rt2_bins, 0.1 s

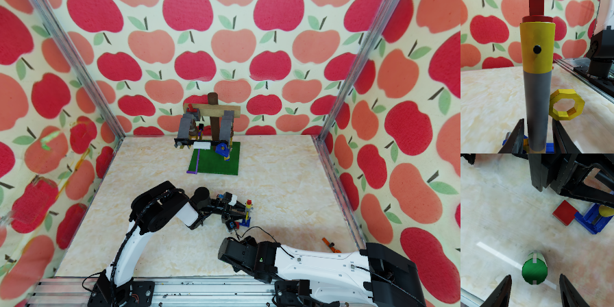R 126 -80 53, 43 23 -87, 49 -87 0, 52. L 253 -114 68, -20 -98 0, -98 20 -2, 31. Camera -59 -56 798, 65 0 -76, 0 -100 0

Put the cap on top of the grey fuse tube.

0 129 129 126 128 128 128 113 128 128 128 128 128 128 172
